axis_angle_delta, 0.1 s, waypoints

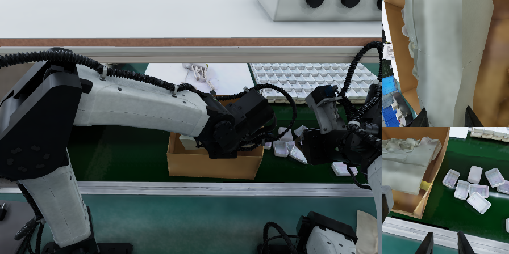R 197 -250 182, 72 15 -68, 20 -98 0, 26. L 270 -70 125, 71 -7 -70, -70 -2 -71, 36. Camera -158 1 559, 73 2 -68, 1 -100 -1

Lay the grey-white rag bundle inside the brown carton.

right position: 0.0 0.1 0.1; rotation: -1.00 -0.06 0.07 0.1; gripper: 2.6
left position: -0.6 1.3 -2.3; rotation: 0.84 0.54 -0.03 6.7; gripper: 0.0
